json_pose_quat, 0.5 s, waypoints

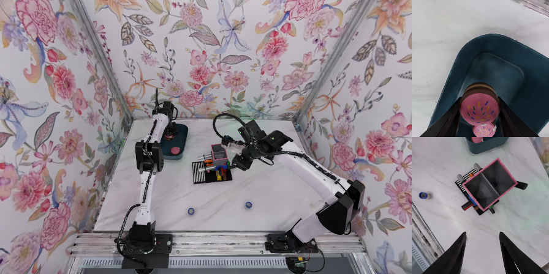R 286 -72 223, 29 31 -90, 85 -51 9, 55. L 553 281 67, 25 8 -97, 34 -94 0, 58. Camera -124 71 882, 63 -1 -77, 0 -100 1
{"right": {"position": [0.286, -0.072, 0.223], "rotation": [0.065, -0.844, -0.490, -0.209], "gripper": 0.055}, "left": {"position": [0.553, 0.281, 0.067], "rotation": [0.021, -0.976, -0.172, -0.129], "gripper": 0.058}}

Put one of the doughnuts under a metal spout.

{"right": {"position": [0.275, -0.024, 0.257], "rotation": [0.139, -0.901, -0.244, -0.331]}, "left": {"position": [0.399, 0.247, 0.155], "rotation": [-0.004, -0.933, -0.359, 0.006], "gripper": 0.057}}
